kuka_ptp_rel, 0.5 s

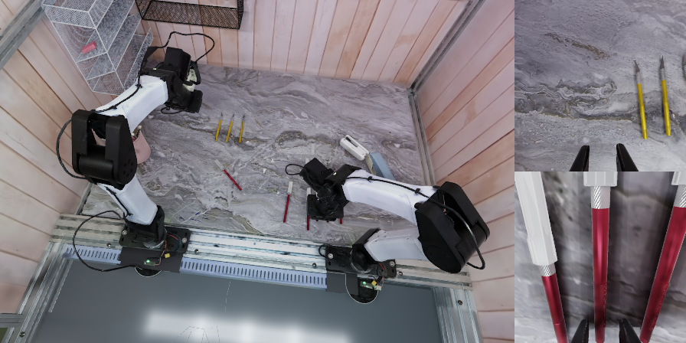R joints 46 75 34 -49 0 44, 119 -182 15, -2 0 -100, 2 -100 0, 20. L joints -7 95 74 -41 -1 0, 405 260 142, 48 -4 -88, -11 -99 -1, 20. Camera -192 -1 850, 47 3 -88, 11 -99 2

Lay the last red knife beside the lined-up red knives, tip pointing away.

R: PTP_REL {A1 4.33, A2 5.19, A3 11.69, A4 -6.28, A5 0.20, A6 -0.22}
R: GRIP(21.2)
L: GRIP(21.4)
